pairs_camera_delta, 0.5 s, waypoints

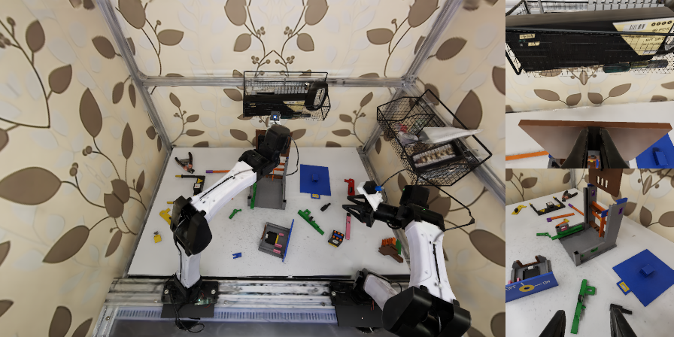R 337 120 734, -69 -17 70, 64 -60 49, 37. L 79 -129 793, 13 -55 83, 99 8 -10, 12. Camera 889, -1 -63 -78

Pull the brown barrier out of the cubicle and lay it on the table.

R: position x=+0 y=+0 z=+0 grip=+1 | L: position x=-15 y=+16 z=-24 rotation rx=-2.6 ry=-1.8 rz=+0.2 grip=-12
